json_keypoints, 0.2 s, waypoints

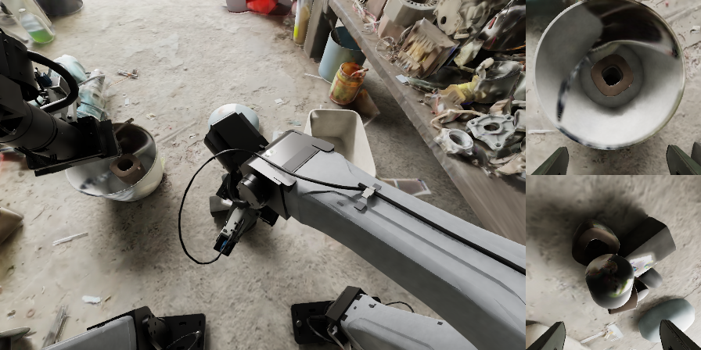R 241 -12 129, 28 13 -95, 48 84 25, 74. L 322 281 199, 36 11 -93, 28 -96 0, 80. Camera 60 -10 557, 48 -8 -87, -8 -100 4
{"right": {"points": [207.2, -27.6, 243.7, 217.9, -51.8, 117.5, 263.2, 27.0, 141.2]}, "left": {"points": [278.2, 267.5, 310.2, 335.4, 232.7, 198.9, 307.9, 328.4, 199.3]}}

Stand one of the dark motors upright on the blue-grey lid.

{"right": {"points": [216.9, -22.5, 209.0, 225.5, -48.1, 83.1, 272.3, 29.9, 105.3]}, "left": {"points": [278.2, 267.5, 310.2, 335.4, 232.6, 198.9, 307.9, 328.4, 199.3]}}
